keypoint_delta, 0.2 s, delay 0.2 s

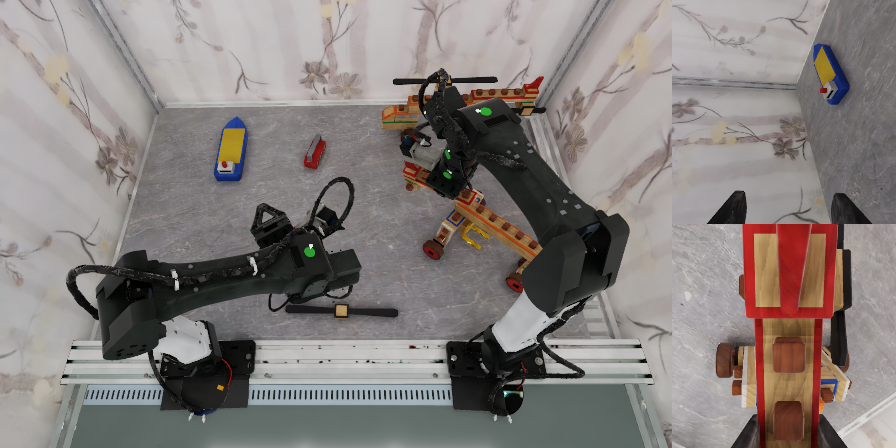R 216 686 446, 8 98 18, 58 -19 79, 31. L -147 648 357, -43 25 87, 22 96 -17, 49. Camera 879, -2 88 47, 100 2 0

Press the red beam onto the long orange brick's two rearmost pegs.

R513513504541491526506501476 L500500500501504499499496501
